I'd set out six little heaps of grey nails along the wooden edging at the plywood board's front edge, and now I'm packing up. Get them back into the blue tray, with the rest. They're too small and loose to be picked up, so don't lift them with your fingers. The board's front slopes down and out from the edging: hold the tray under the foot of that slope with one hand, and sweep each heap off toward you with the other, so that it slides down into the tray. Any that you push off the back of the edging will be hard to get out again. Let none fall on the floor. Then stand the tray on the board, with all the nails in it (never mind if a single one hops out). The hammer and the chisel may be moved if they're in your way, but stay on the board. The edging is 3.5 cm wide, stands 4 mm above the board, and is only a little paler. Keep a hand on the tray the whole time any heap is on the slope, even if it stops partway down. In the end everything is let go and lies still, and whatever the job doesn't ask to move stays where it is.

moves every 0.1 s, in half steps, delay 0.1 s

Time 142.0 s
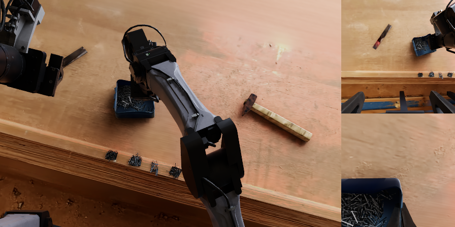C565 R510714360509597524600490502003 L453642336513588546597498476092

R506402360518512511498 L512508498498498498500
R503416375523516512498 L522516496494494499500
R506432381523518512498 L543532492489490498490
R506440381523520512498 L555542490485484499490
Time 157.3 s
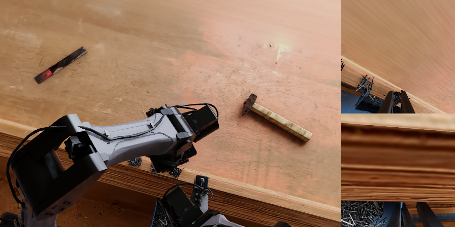C565 R537736283510596528598495481003 L521715316507600506590491544012

R505496505503510495498 L507524482
R505496505501508496498 L510526470495500505500
R505496505501506496498 L515526459493500505500
R505496503501506494498 L514526455489496504500
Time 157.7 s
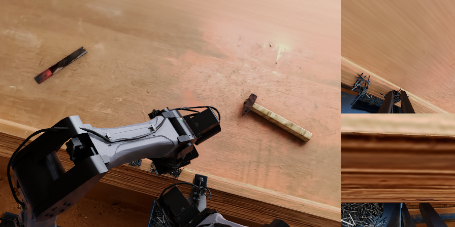C565 R536736284510595528597496478003 L523716315508599506590490542012

R505496503501506496498 L511524453482494503500
R503496504 L509524451474494503500
R502498502 L504524444464494501500
L501524439458496502500
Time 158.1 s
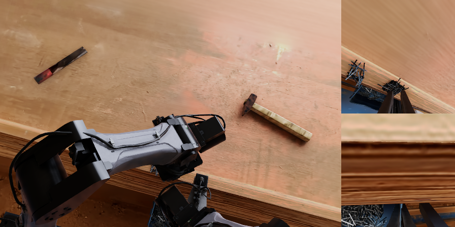C565 R536736284512595529597495475003 L525716311509600503591490541012

L496522448462496505500
L494520458471496506500
L494498469479496506500
L496480476483496507500
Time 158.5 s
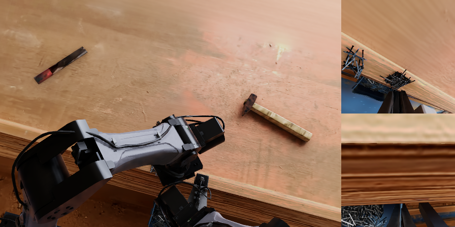C565 R537736284513595528597494475003 L525717306511599493591493542012

L492462491485496507500
L494446509487496505500
L476442525495500505500
L458442538501508506500
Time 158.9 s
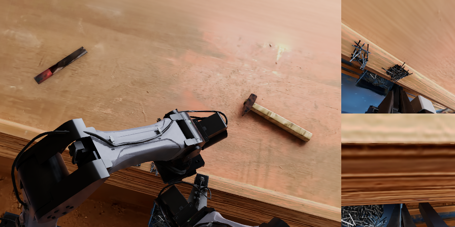C565 R537736284513595528597494475003 L525713306509599492591495542012

L442456537510516508500
L436470541520522510500
L434490537520520510500
L427508534515518513500
